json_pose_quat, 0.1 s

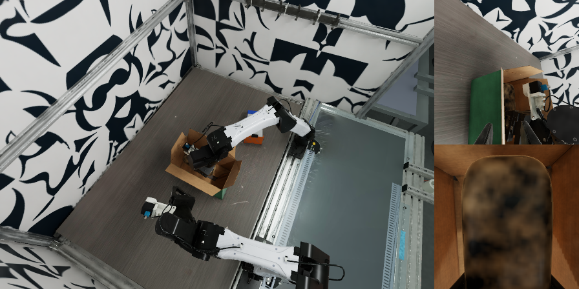R 352 57 81, 34 -4 -94, -7 -100 2, 62. L 351 243 234, 69 -59 -42, -7 -63 77, 29. Camera 127 384 944, 22 -45 -87, -90 -44 0
{"right": {"position": [0.352, 0.057, 0.081], "rotation": [0.014, 0.984, -0.031, 0.175], "gripper": 0.062}, "left": {"position": [0.351, 0.243, 0.234], "rotation": [0.408, 0.833, 0.131, 0.351], "gripper": 0.029}}

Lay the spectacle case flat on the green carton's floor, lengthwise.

{"right": {"position": [0.349, 0.059, 0.061], "rotation": [0.006, 0.986, -0.024, 0.162], "gripper": 0.048}, "left": {"rotation": [0.408, 0.833, 0.131, 0.350], "gripper": 0.030}}
